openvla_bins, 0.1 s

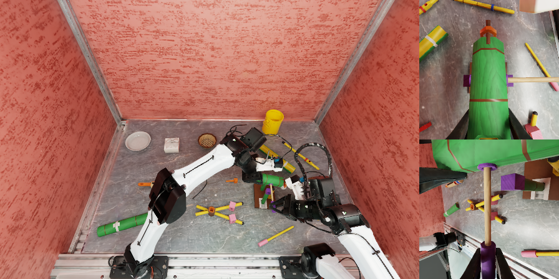R 229 241 737, -67 18 72, 69 50 52, 14. L 193 149 803, 54 57 62, -8 77 -63, 38. Camera 883, 1 -63 -77

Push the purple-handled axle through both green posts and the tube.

128 129 126 128 128 128 0 128 128 128 128 128 128 0
